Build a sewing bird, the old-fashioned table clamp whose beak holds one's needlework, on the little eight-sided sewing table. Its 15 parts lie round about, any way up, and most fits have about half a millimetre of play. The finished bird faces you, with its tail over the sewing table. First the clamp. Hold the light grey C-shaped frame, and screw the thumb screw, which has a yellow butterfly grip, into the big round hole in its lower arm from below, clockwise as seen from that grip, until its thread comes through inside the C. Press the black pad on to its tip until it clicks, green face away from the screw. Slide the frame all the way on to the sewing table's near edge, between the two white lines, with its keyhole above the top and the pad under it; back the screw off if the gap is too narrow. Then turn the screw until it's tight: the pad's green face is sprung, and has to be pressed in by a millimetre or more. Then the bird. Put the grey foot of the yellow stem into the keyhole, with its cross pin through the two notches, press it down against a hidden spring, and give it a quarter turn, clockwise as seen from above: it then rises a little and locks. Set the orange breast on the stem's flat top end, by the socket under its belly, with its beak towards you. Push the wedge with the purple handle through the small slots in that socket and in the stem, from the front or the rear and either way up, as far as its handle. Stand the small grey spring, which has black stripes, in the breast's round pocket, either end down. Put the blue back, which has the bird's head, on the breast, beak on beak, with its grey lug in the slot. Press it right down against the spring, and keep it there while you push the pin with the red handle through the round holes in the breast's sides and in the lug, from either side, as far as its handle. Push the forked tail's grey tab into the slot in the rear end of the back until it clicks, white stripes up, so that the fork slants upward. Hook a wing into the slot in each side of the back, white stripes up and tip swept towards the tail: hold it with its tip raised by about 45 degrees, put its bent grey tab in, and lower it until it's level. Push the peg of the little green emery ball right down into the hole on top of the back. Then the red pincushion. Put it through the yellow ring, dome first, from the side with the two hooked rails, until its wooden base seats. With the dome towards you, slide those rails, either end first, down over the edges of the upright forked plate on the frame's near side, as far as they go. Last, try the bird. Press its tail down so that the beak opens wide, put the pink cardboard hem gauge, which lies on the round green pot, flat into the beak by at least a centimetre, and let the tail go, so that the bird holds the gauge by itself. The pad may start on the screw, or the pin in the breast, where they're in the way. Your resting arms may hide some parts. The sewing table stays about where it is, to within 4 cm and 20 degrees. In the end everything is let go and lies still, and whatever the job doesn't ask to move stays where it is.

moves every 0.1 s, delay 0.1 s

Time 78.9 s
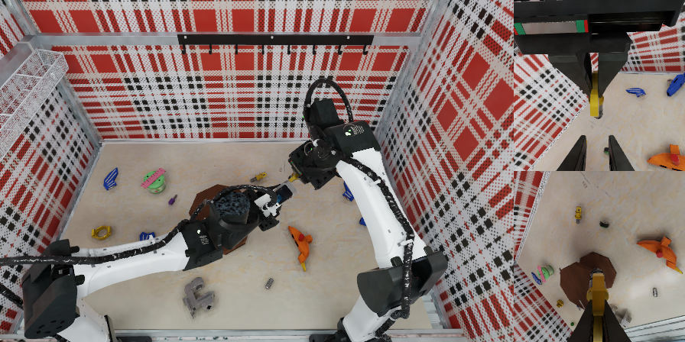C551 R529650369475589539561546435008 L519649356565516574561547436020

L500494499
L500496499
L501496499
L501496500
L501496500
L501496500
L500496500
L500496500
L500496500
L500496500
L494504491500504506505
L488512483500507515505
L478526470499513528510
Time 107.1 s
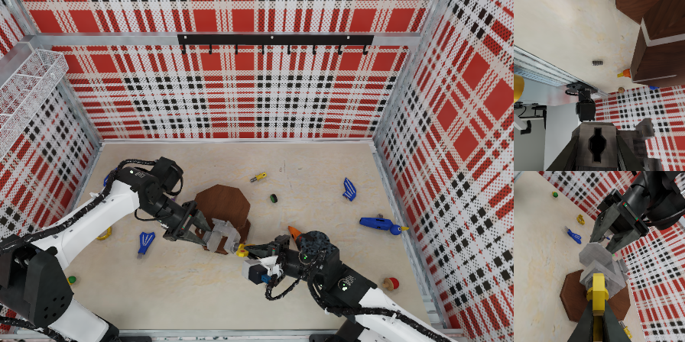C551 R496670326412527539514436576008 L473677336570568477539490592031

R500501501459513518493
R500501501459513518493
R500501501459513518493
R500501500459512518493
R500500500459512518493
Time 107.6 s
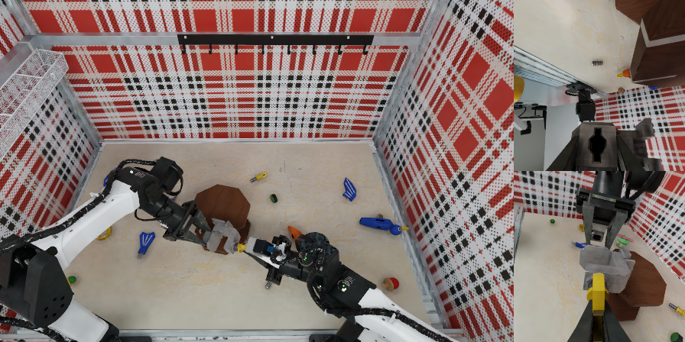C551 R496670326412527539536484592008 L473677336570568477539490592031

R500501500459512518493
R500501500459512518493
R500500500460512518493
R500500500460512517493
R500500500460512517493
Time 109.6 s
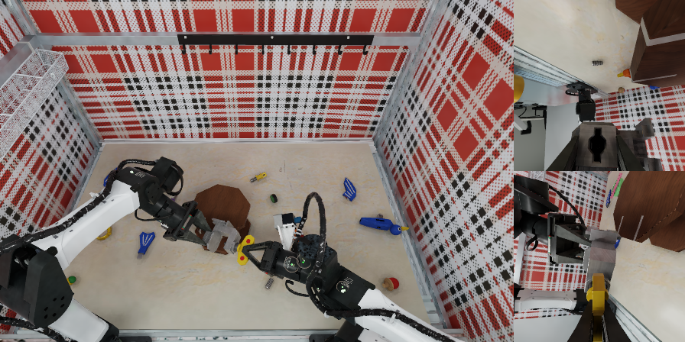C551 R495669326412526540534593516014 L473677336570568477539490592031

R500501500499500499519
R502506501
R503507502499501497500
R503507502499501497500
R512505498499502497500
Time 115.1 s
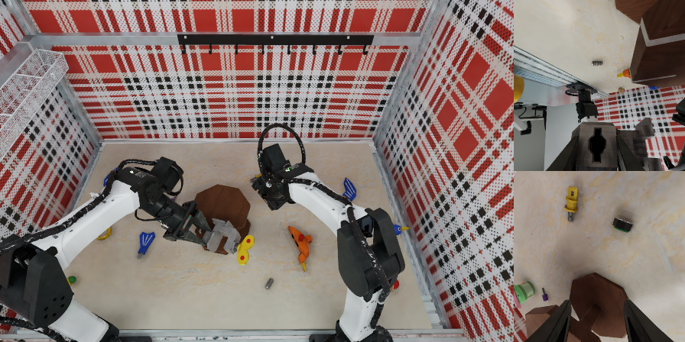C551 R509695387482590540561542433050 L473677336570568477539490592031

R532538506475522472500
R531535502476520474500
R531532496477517475500
R532529491477515477500
R532523481480511480500
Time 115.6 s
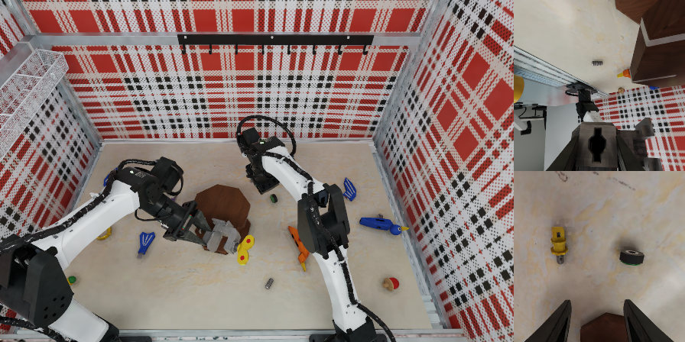C551 R508704401504596528550522416050 L473677336570568477539490592031

R533518474482507483500
R533513469484505485500
R529510476488503487500
R526510480490502488500
R525510482490502488500
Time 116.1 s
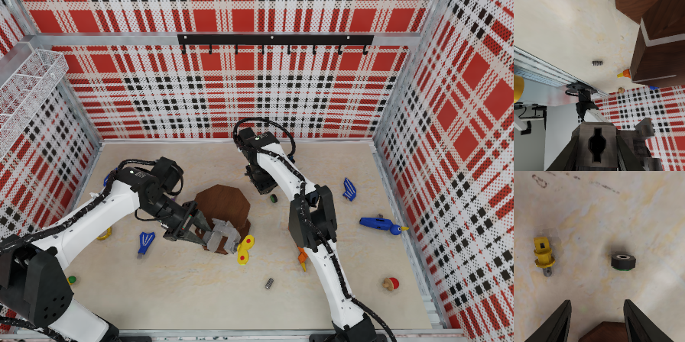C551 R510705399510597521547514413050 L473677336570568477539490592031

R525511482490502489500
R524510482490502489500
R524511483490502489500
R524511483490502489500
R523511483491502489500
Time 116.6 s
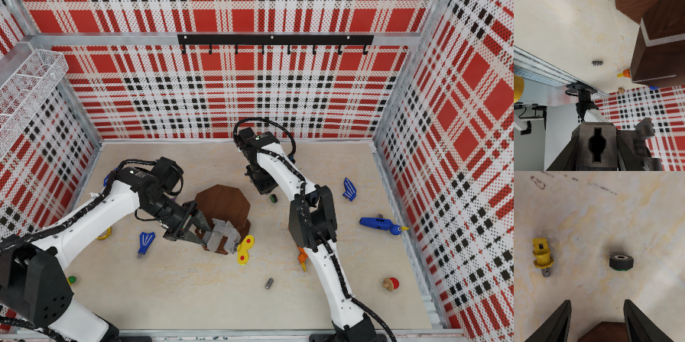C551 R510705399511597520547513413050 L473677336570568477539490592031

R523512483490502489500
R524513483490502489500
R523513483490501489500
R523513483490501489500
R523513483490501489500
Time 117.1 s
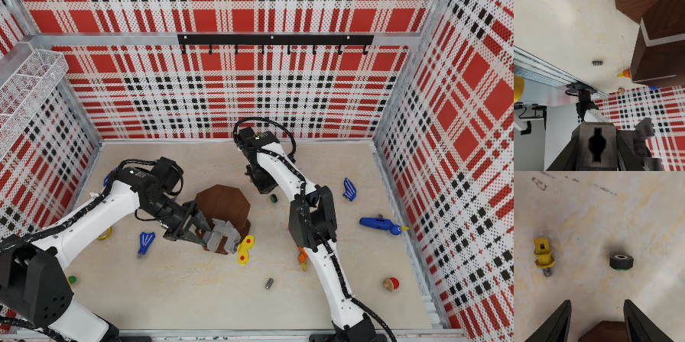C551 R510705399511597520547513413050 L473677336570568477539490592031

R523513483490501489500
R523513483490501489500
R523513483490501489500
R521512484491501490500
R517509486492501492500
R512505488494501495500
R510504490495501496500
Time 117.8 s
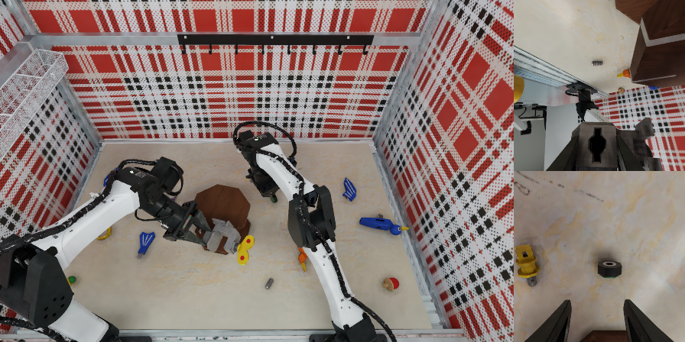C551 R513707397517597516547506412050 L473677336570568477539490592031

R509503491495501497500
R508503491495500497500
R510510492492500503500
R512516494489500509500
R513522495486500515500
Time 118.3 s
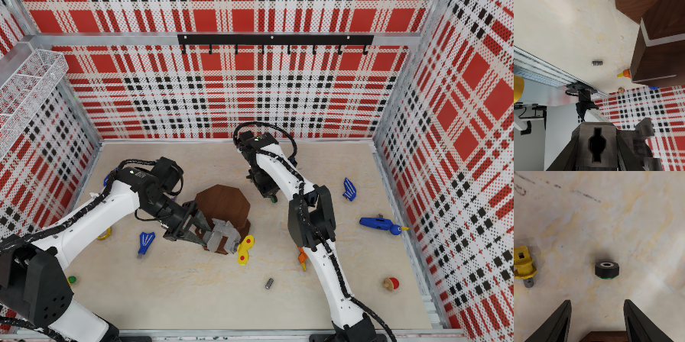C551 R514709396516598513547504412050 L473677336570568477539490592031

R510521496487500518500
R504517495489498516500
R497516493490497514500
R494512493491497513500
R494513492491497513500
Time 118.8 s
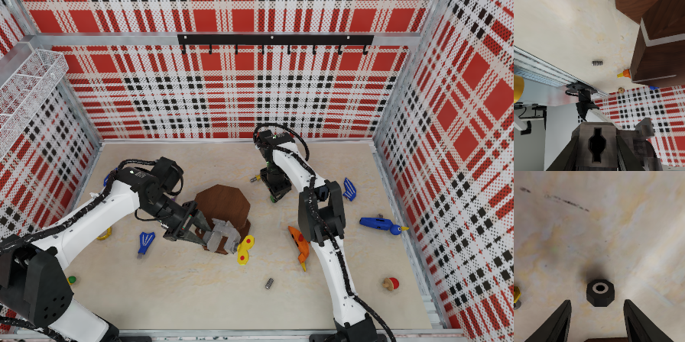C551 R518714397500600503545503411050 L473677336570568477539490592031

R496513493491497513500
R500509494493498510500
R500510493492498509500
R498511492492498509500
R497510491493498508500
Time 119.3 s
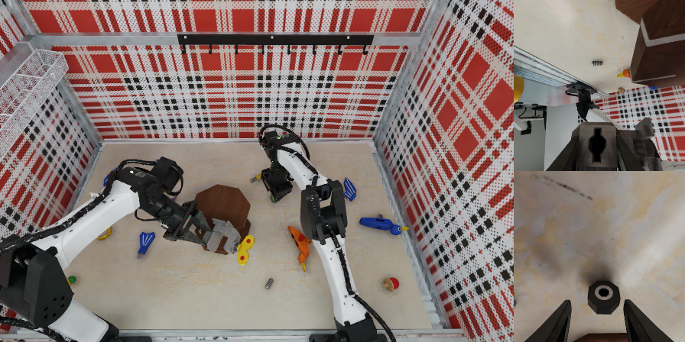C551 R517718397489599498546503411050 L473677336570568477539490592031

R498505493494499506500
R500501494496499504500
R500500494496499503500
R501500494496499503500
R501500494496499503500
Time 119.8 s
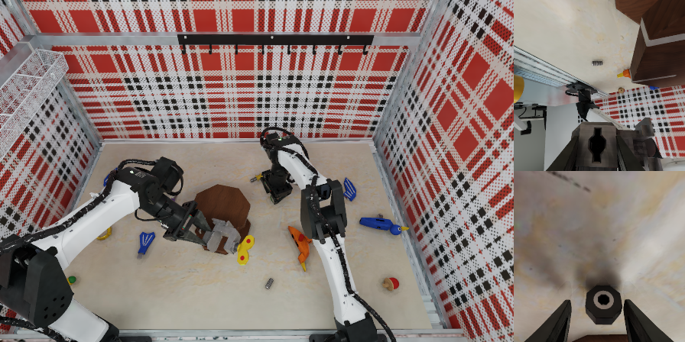C551 R517719397486599496546503411050 L473677336570568477539490592031

R501500494497499502500
R502500494497499502500
R502500494497500502500
R502500494497500502500
R502500493496500502500
R502499493496500502500
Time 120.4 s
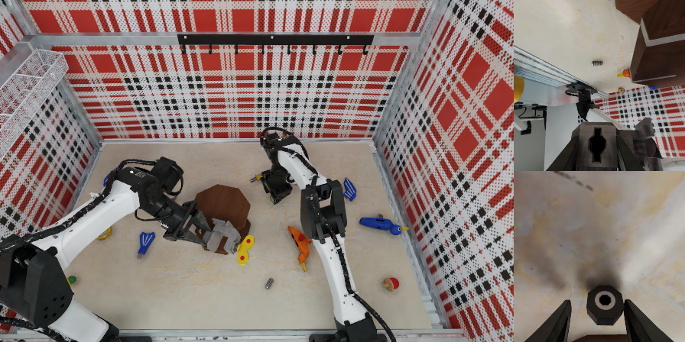C551 R517719397486599496546503411050 L473677336570568477539490592031

R502499493496500502500
R502499493496500502500
R502499493496499502500
R502499493496500502500
R502500493497500502500
R502500494497499501500
R502500494497499501500
R502498495
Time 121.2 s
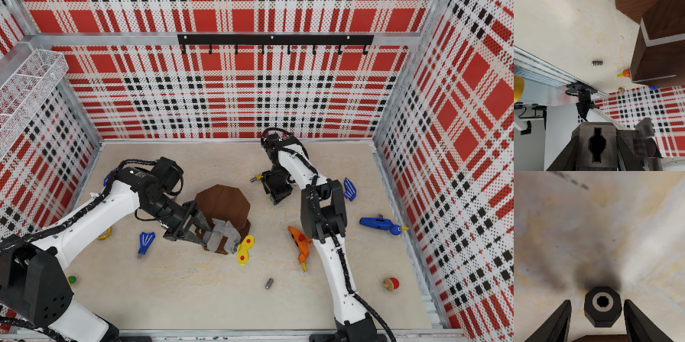C551 R517719397485599495546502411050 L473677336570568477539490592031

R502498495
R502498495
R501498495
R502498495
R502498495
R501498496
R501498495
R501498496
R501498496
R501498496
R501498496
R501498496
R501498496
R501498496
R501498496
R501498497
R501498497
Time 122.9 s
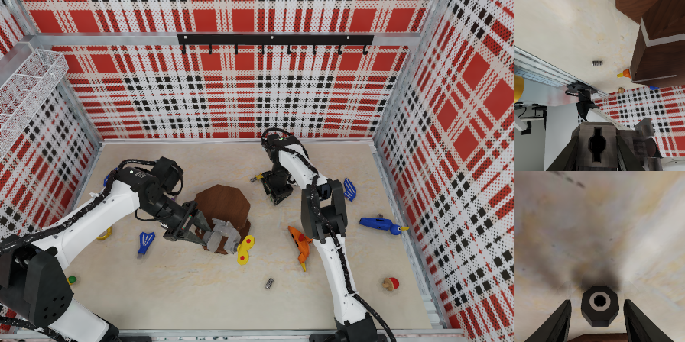C551 R517719396485599493547501412050 L473677336570568477539490592031

R500498499
R500499499
hold
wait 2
R500499500500500500460
R500498500500500500460
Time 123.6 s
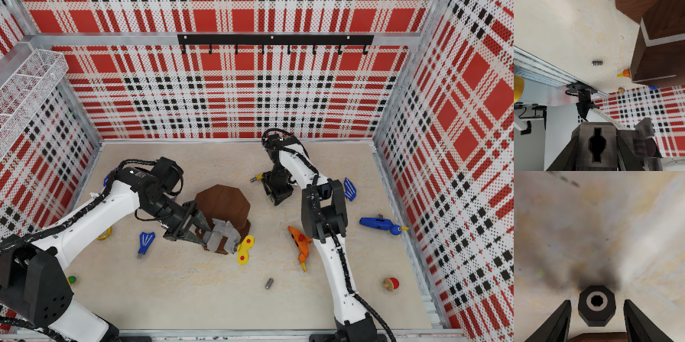C551 R517719395485599493547501412031 L473677336570568477539490592031

R500499500500500500470
R500499500500500500472
R500498500500500500472
R500499500500500500472
hold
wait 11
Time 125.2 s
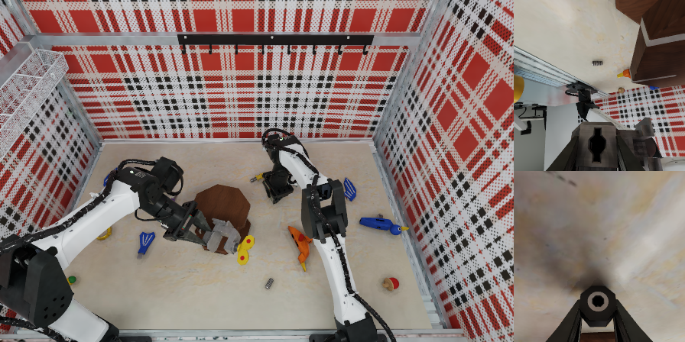C551 R517719395485599492547500412029 L473677336570568477539490592031

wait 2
R503492493
R506485486
R507470477506503501490
R506456475513506501490
R500443484527511502490
R492437498540516503490
R488438502547520503490
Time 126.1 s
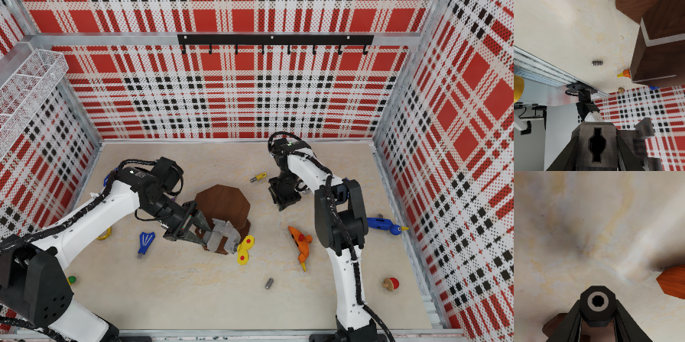C551 R522707381485599504540510409029 L473677336570568477539490592031

R485440505550522503490
R487439509552525504490 L494501492504496495490
R490435511554527504490 L487503485508492489490
R494432509555528505490 L481497504508494491490
R496429506555529506490 L481484535508498495490
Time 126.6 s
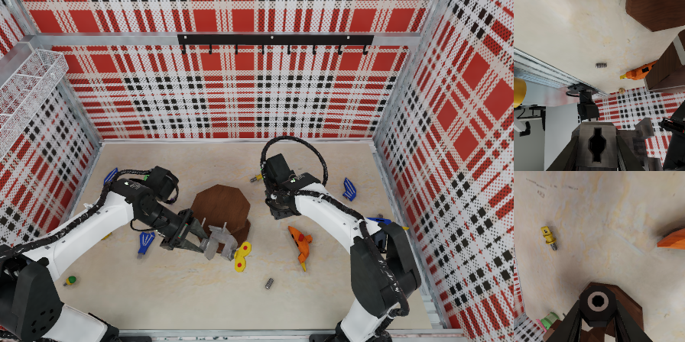C551 R516688374491582557523558422029 L468681330573566481534488593031

R502430499554529507490 L491476569510502501490
R507430492554530508490 L496479576510505507490
R514435482551529508490 L509478569519504512490
R519438475549528509490 L518477564527500515490
R522444473544525509490 L527474562535496516490
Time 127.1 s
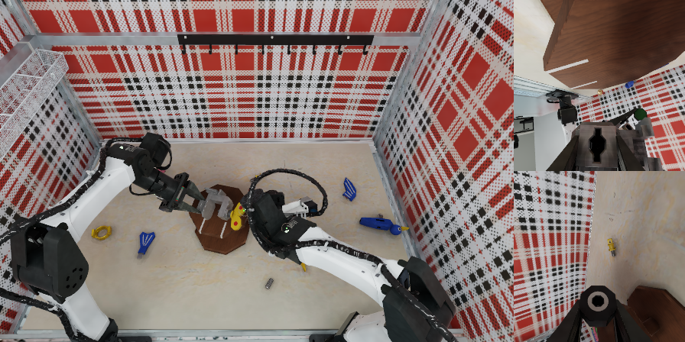C551 R515671367508538592509592461029 L469670360571570495536471589031

R523449472539523510490 L534471569541493516490
R521455475533520509490 L546472570542491512490
R519460477527517509490 L555472569542490509490
R516468484519513509490 L566476545533493502490
R513476489513509508490 L573477524525497496490
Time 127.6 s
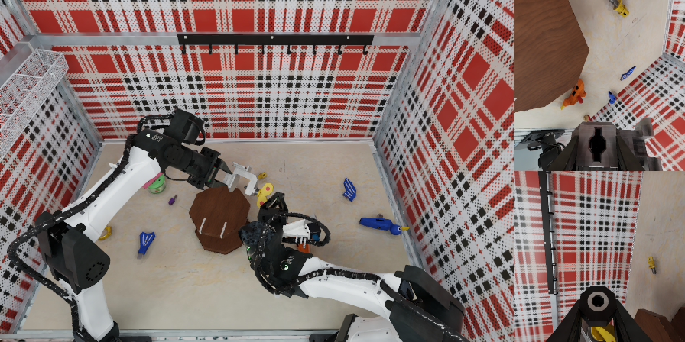C551 R519659358523504597502600495029 L490662375562575524543443570031

R510485493508506506490 L572478505517499491490
R507494494505504504490 L571476498512500488490
R504498495503502503490 L559476501510499487490
R503500495502501502490 L548475506510498487490
R502501495 L530476514510496489490
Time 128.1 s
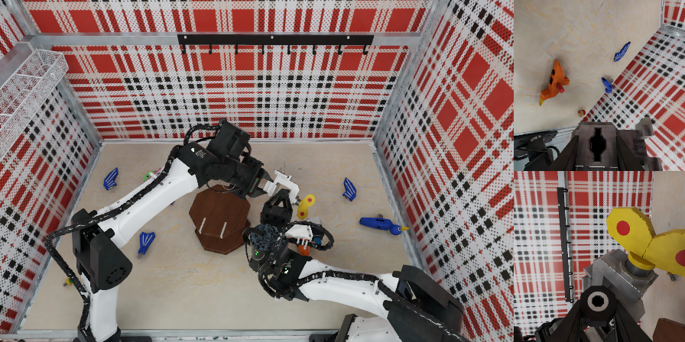C551 R521655358528500596498600501029 L515662366568570520546438563031

R502502495 L518476519510495491490
R502502495 L511475523511494492490
R501502496 L510475522511494493490
R500502496 L510476522511494493490
R500502496 L509476522511494493490
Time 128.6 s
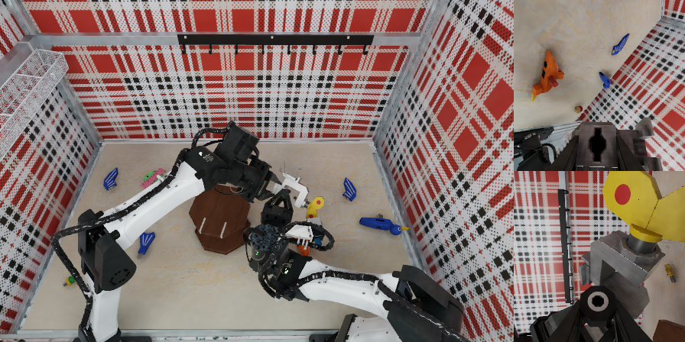C551 R521655358529499596498600501029 L518662366570569520544437564031

R500502496 L508478522510494493490
R500502496 L508478522511495493490
R500502496 L509478521511495493490
R500501496 L509478521511495494490
R501500498 L509479520510495494490
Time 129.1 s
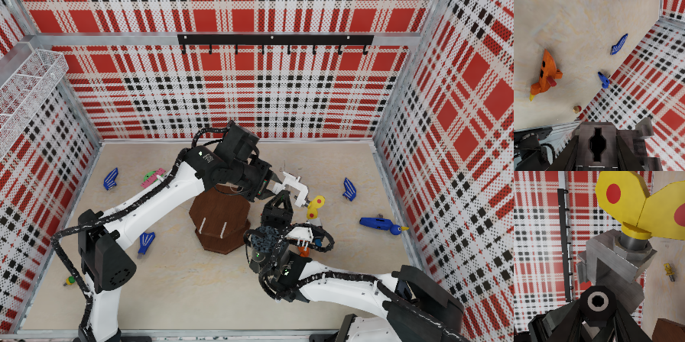C551 R521656357528499596497600502029 L518662366570569520544437564031

R501499499 L508479521510495494490
R502499499 L508480520510495494490
R502499499 L508480520510495494490
L508480520510495494490
L508480520510495494490
L508480520510495494490
L508480520510495494490
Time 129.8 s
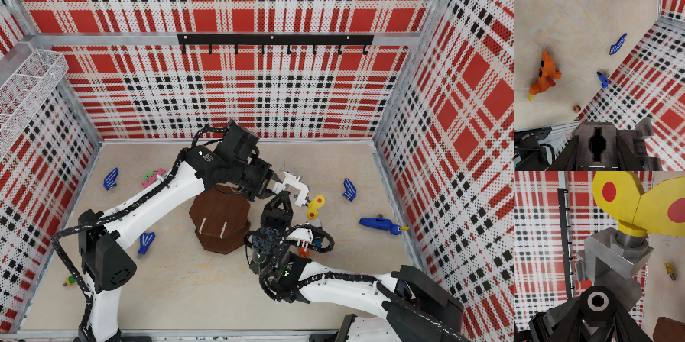C551 R521656357528499596497600502029 L518661366570568521543436563031

L507481519510495495490
L506484516508496495490
L504488511506497496490
L503492508504498497490
L503493507504498498490
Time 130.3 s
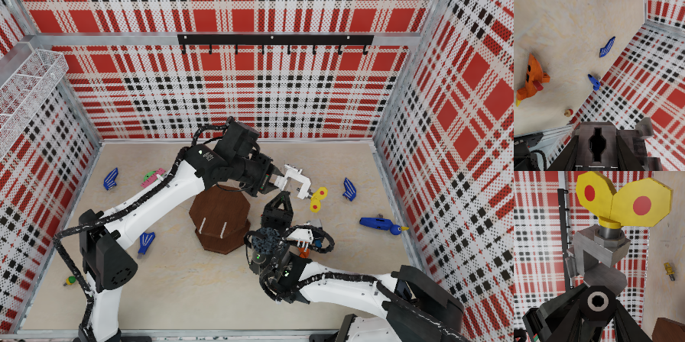C551 R521656357528499596497600502029 L519658369571565526540432561031

L503494506504499498490
L503494506504499498490
L503494506504499498490
L503494506504499498490
L503493506504499498490
L502493507504499498490
L502494507504499498490
L503493506504499498490
L503493506504499498490
L503493506504499498490
L502493507504499498490
L503493506504499498490
L503493506504499498490
L503493506504499498490
L503493506504499498490
L503493506504499498490
L503494506503499498490
L502494505503499498490
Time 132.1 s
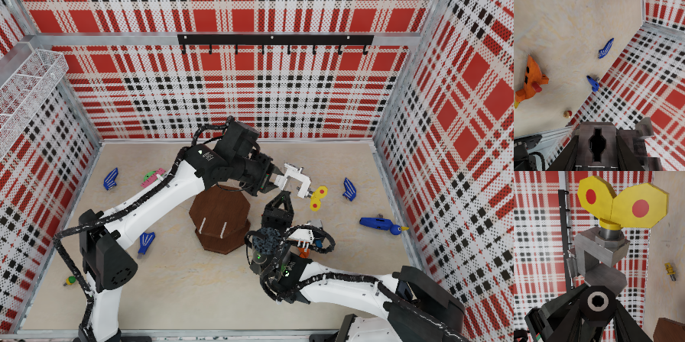C551 R521655357528499596497600502029 L519658370571565527539431561031

L502495505503499498490
L502495504503500498490
L502495504503500498490
L502496504
L502496503
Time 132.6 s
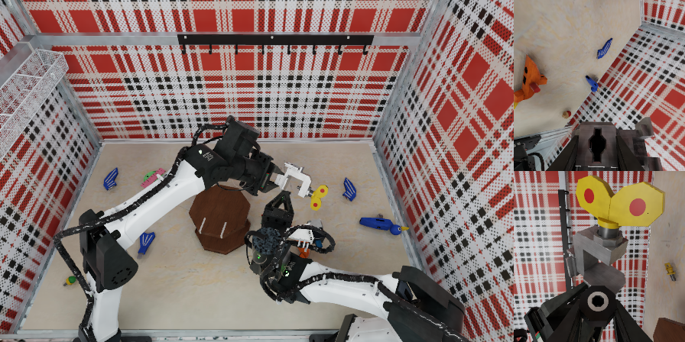C551 R521655357528499596497600502029 L520657370572564528539430560031

L502496503
L502496503
L502496502
L502496502
L502496502
L502496503
L502496503
L502497503
L501497502
L501498502
L501498502
R501500503 L501498501
R503501506500501501490 L501498501
R505501509 L501498501
R506501512500501502490 L501498502
R505502513 L501498502
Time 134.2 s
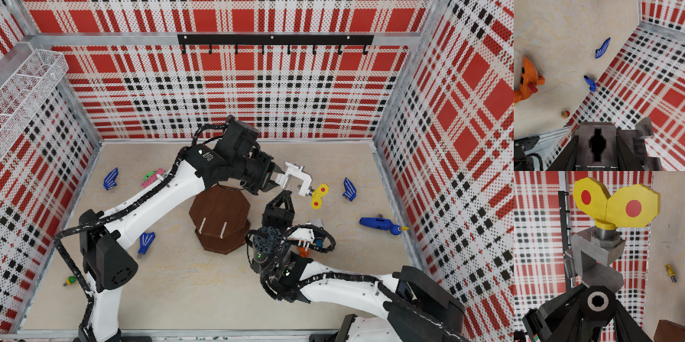C551 R523655358530499596496600502029 L520657371572563528538430560031

R503502512 L501498502
R501502510500499502490 L501498501
R500503511 L501498501
R501503512 L501499501
R501503511
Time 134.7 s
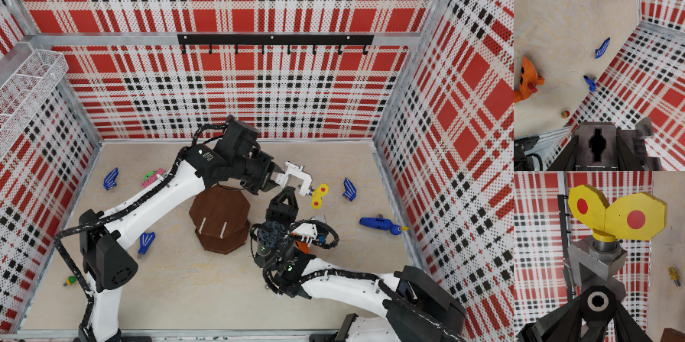C551 R525655360530499595494600503029 L520657371572563529538429560031

R499503509
R497503507
R497503506
R498503505
R498502505
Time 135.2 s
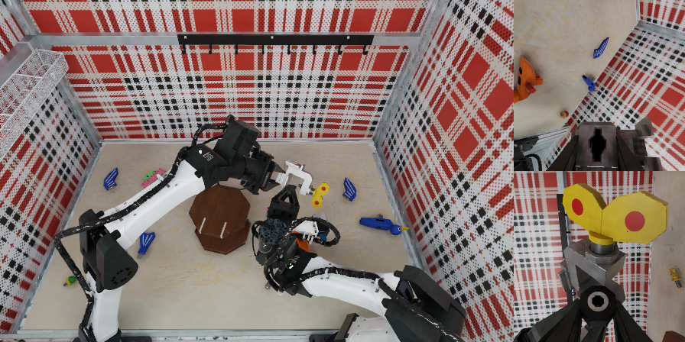C551 R525655361529499596494600503029 L520656371573562529538429559031

R498502505
R498502505 L499502500
R498502505
R498502505
R498502505
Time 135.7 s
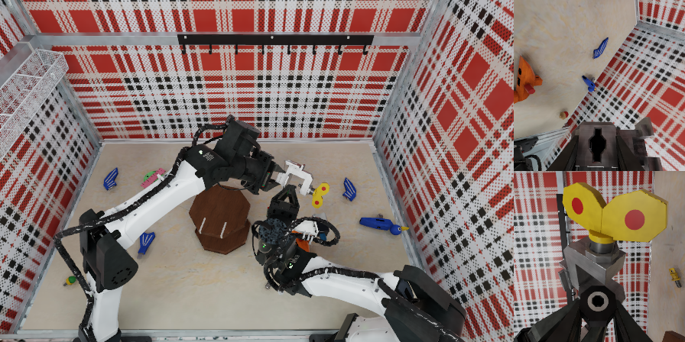C551 R525656362529499596494600503029 L520657371573562529538429559031

R498500503
R499498502
R499498501
R499497501
R499497501
R499497501
R500498501
R500498501
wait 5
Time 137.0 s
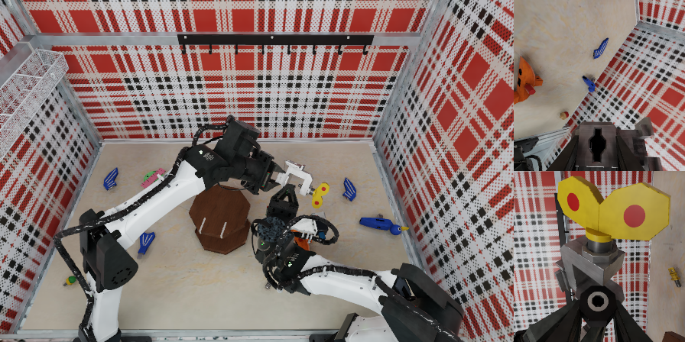C551 R525656363529499596494600502029 L520657371572562529538429559031

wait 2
R501500502
R502500505499500501490
R503500507
R503501507
R502502506
R502502505
